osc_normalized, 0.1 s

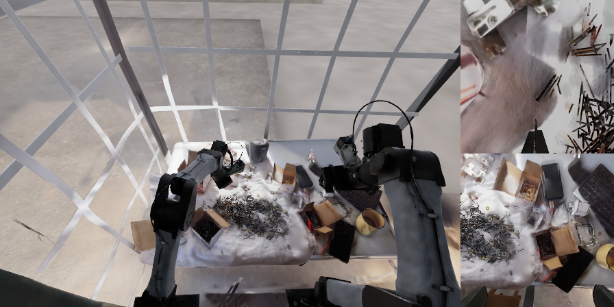R 270 -287 310, 44 2 -90, 3 -100 0, 92. L 448 46 41, 14 -27 -95, -91 -41 -1, 3. Camera -44 48 813, 66 -3 -75, -4 -100 0

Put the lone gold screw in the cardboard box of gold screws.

[0.000, 0.000, 0.000, 0.000, 0.000, 0.000, -1.00, 0.001, 0.000, -0.003, 0.005, -0.002, -0.004, 1.00]
